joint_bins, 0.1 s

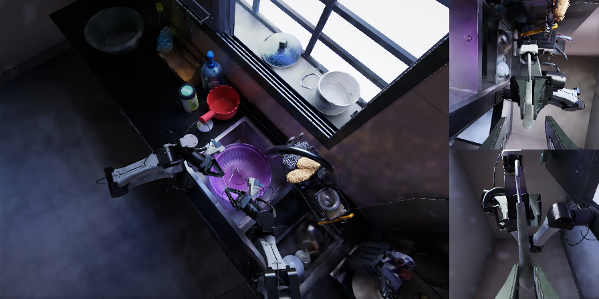R joints 54 89 28 68 -48 99, 115 64 221, -22 97 8, -8 6 -99, 17. L joints -16 21 25 -25 52 -74, 134 133 229, 33 -92 -22, 8 -20 98, 41. Camera 18 -33 1101, 21 26 -94, 77 -64 0

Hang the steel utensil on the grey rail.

128 127 127 128 129 128 32 128 128 128 127 128 128 115
